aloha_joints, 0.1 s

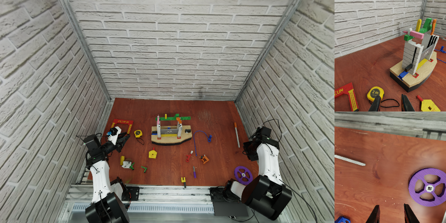R joints -30 68 54 -60 7 50, 197 -443 133, 16 -25 -96, -98 -17 -12, 32. L joints 32 52 29 -12 68 33, 267 287 209, 75 -63 -22, -64 -77 0, 26. Camera -107 56 915, 62 -1 -79, 1 -100 2
[0.565, 0.902, 0.501, -0.215, 1.189, 0.582, 0.28, -0.522, 1.186, 0.939, -1.054, 0.127, 0.880, 0.34]

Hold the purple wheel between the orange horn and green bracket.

[0.565, 0.902, 0.501, -0.215, 1.189, 0.582, 0.28, -0.690, 1.313, 0.840, -1.053, -0.008, 0.860, 0.35]
